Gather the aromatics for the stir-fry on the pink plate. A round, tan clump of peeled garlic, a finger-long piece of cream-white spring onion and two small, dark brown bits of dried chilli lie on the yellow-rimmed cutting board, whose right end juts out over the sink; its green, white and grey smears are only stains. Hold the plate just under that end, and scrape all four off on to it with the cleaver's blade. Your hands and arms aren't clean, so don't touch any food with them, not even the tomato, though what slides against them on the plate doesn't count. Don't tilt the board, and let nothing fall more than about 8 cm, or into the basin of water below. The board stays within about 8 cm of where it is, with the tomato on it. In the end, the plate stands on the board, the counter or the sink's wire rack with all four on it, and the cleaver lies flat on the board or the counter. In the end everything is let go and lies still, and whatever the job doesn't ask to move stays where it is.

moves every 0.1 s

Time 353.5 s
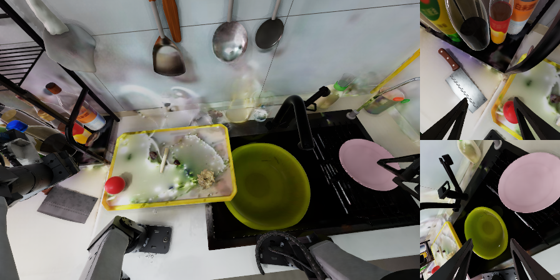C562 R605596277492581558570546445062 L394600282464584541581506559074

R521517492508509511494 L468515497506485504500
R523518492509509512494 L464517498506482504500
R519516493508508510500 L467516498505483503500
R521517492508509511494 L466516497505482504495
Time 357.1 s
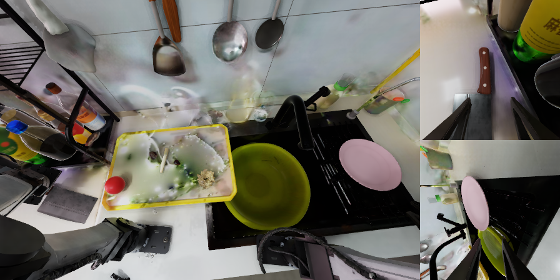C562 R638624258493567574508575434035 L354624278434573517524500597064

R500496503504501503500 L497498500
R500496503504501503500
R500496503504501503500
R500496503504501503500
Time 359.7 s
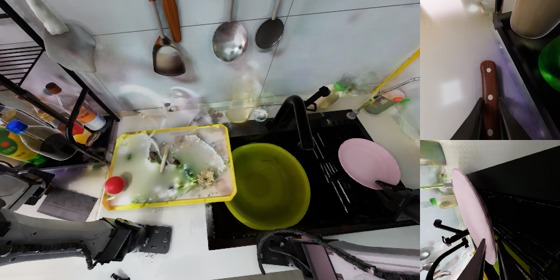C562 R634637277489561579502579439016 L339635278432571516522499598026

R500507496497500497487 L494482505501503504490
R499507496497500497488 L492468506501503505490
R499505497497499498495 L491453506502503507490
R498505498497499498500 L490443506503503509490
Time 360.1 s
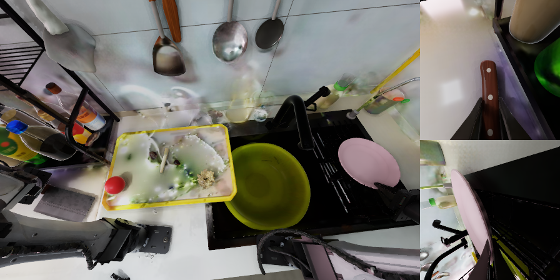C562 R634637276489561578502579439005 L338631279431571516522499598026

R500491502502499497500 L493445505502503509490
R501478506507499497496 L496456504501503506490
R502476507507499497496 L500472503500503503490
R504467504510500496496 L502484502
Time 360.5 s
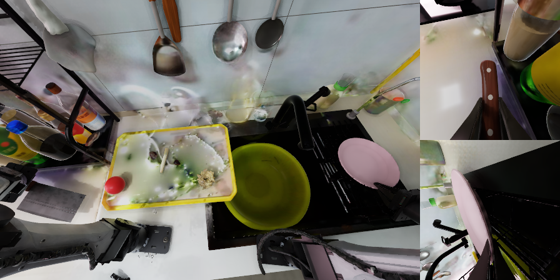C562 R634637276488561579502579439005 L336621279428568517522498598026

R507460503512500495496 L503488502500502501490
R509456502513500494496 L502487502500503502490
R510454503513500493496 L501487502500502503490
R508456505513499492496 L500486503501502503490
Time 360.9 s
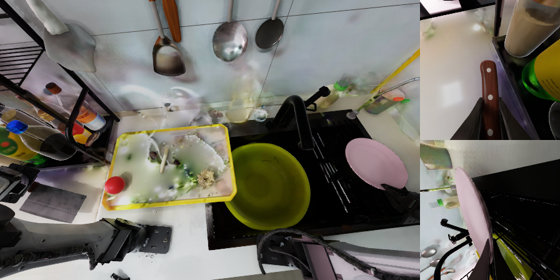C562 R635632275489558581499581442005 L338623279430570516522499598026

R505459506513499492496 L500486503501502503490
R504461507513498493496 L500487503501502503490
R504465507511498493496 L499486503501502504490
R505467505510499493496 L500488502501502503490
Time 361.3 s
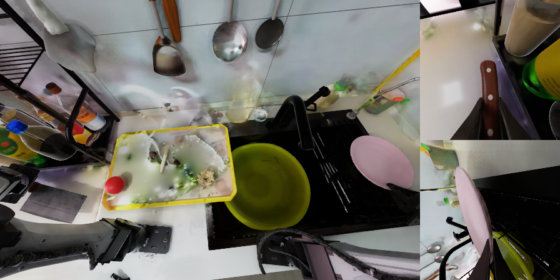C562 R636629274489555583499583444005 L338623278431570516522499598026

R504470504509499493496 L502491502500502502490
R504471502509499494496 L503494501
R504471503509499493496 L503494501
R505471505509499493496 L503493501
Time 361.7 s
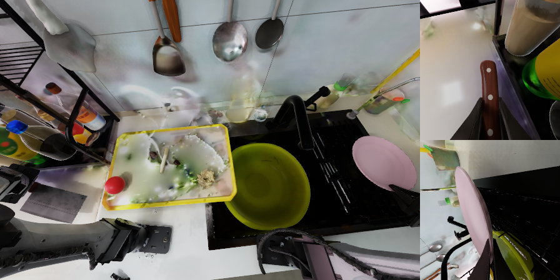C562 R636628273489555583499583445005 L338623278431571516522499598026

R504473506509499493496 L503493501
R504473507509499493496 L503494501
R504473507509499493496 L503493501
R504474507509499493496 L503493501
R505474507509499493496 L503493501
R505474507508499493496 L503493501
R505474507508499493496 L503493501
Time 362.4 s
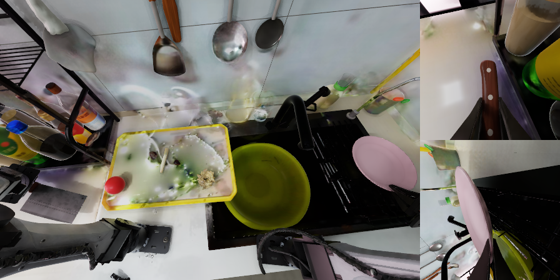C562 R636628273489555583499584445005 L338623278431571516522499598026

R504474507508499493496 L502493501
R504474507508499493496 L503493501
R504474507508499493496 L502492502
R504474507508499493496 L501491502501502502490
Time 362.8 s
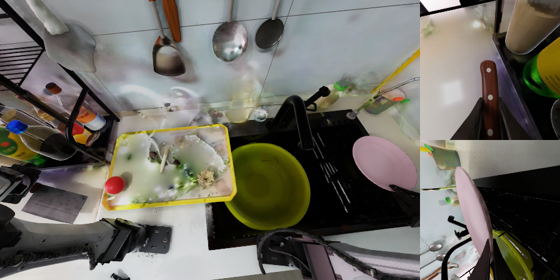C562 R636628273489555583499584445005 L339624278431571516522499598026

R504474507508499493496 L500491502501502502490
R504474507508499493496 L500490502501502502490
R504476507508500494496 L500490502501502503490
R504482506507500495496 L500490502501502502490
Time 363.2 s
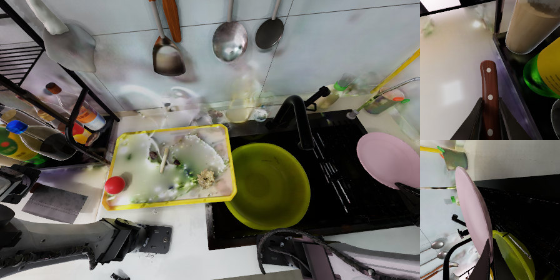C562 R637623274491552585503586449005 L339624278431571516522499598026

R502491504505500498496 L501490502501502502490
R501497502 L500490502501502503490
R501499502 L500490502501502503490
L500490502501502503490
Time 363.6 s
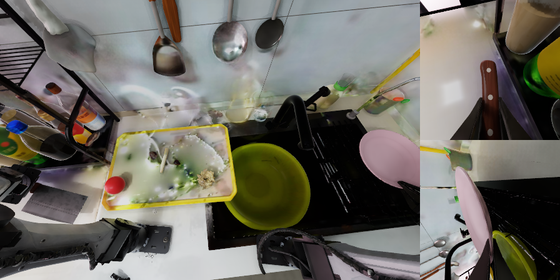C562 R637622275492550586504587450005 L339624278431571516522499598026

L501490503501502502490
L500490503501502503490
L500491502500502502490
L501493502
L501493502
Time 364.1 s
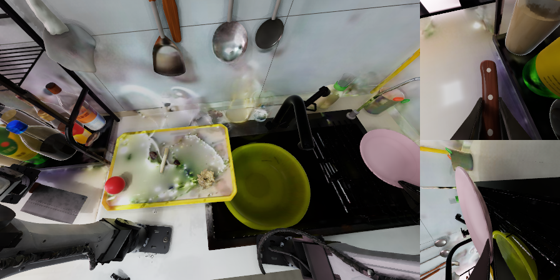C562 R637621275492549587504587451005 L338623278431571516522499598026

L501493502
L501493502
L501493502
L501494502
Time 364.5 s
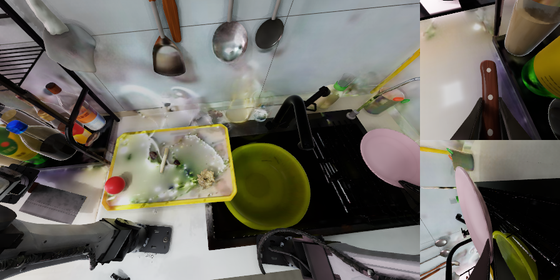C562 R637621275492549587504587452005 L338622278430570516522500597026

L501497502
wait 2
R500502499
L500511499
L499520498500499499490
